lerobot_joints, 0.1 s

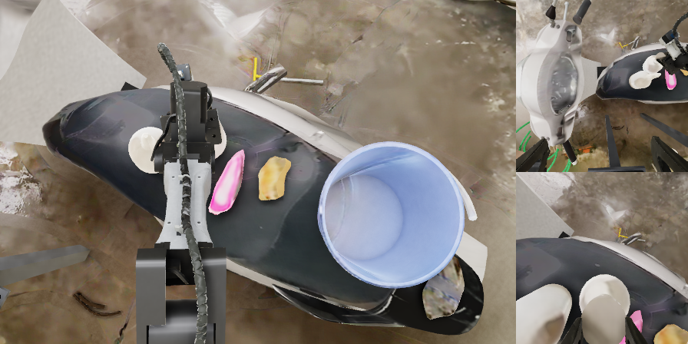R joints 27 132 82 -12 2 -10, 462 -2 964, 44 18 -88, 57 -82 11, 38. L joints 12 77 99 -84 6 12, 275 271 1321, 48 -1 -87, -3 -100 -1, 93. Camera 280 -104 1853, 16 -6 -99, 44 -89 13
{"right_j1.pos": 27.1, "right_j2.pos": 131.7, "right_j3.pos": 82.0, "right_j4.pos": -11.8, "right_j5.pos": 2.0, "right_j6.pos": -9.9, "right_grip.pos": 41, "left_j1.pos": 12.2, "left_j2.pos": 76.7, "left_j3.pos": 99.0, "left_j4.pos": -84.0, "left_j5.pos": 6.3, "left_j6.pos": 12.4, "left_grip.pos": 100}

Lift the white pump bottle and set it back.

{"right_j1.pos": 26.9, "right_j2.pos": 132.8, "right_j3.pos": 82.2, "right_j4.pos": -11.6, "right_j5.pos": 2.4, "right_j6.pos": -10.2, "right_grip.pos": 0, "left_j1.pos": 12.2, "left_j2.pos": 76.7, "left_j3.pos": 99.0, "left_j4.pos": -84.0, "left_j5.pos": 6.3, "left_j6.pos": 12.4, "left_grip.pos": 100}
